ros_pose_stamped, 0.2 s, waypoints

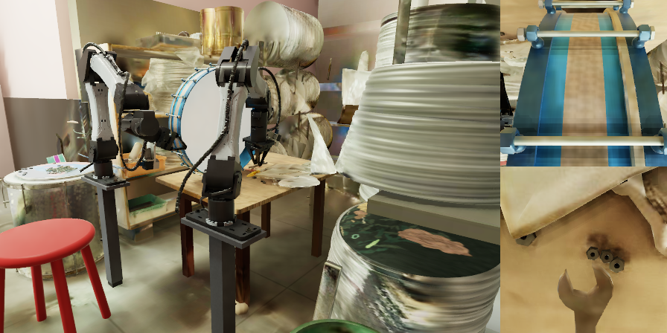R 372 -111 85, 15 15 -98, -2 -99 -15, 19. L 143 51 160, 89 -4 -45, 8 99 7, 71. Camera -487 -828 325, 73 64 -22, 66 -75 0
right_pose: {position: {x: 0.3720, y: -0.1113, z: 0.0852}, orientation: {x: -0.994, y: 0.014, z: -0.073, w: 0.076}}
right_gripper: {position: 0.0195}
left_pose: {position: {x: 0.1432, y: 0.0515, z: 0.1596}, orientation: {x: 0.052, y: 0.850, z: 0.007, w: 0.524}}
left_gripper: {position: 0.0706}

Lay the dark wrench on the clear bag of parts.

right_pose: {position: {x: 0.4177, y: -0.1112, z: 0.0950}, orientation: {x: -0.986, y: 0.098, z: -0.092, w: 0.097}}
right_gripper: {position: 0.0000}
left_pose: {position: {x: 0.1432, y: 0.0514, z: 0.1596}, orientation: {x: 0.053, y: 0.850, z: 0.006, w: 0.524}}
left_gripper: {position: 0.0298}
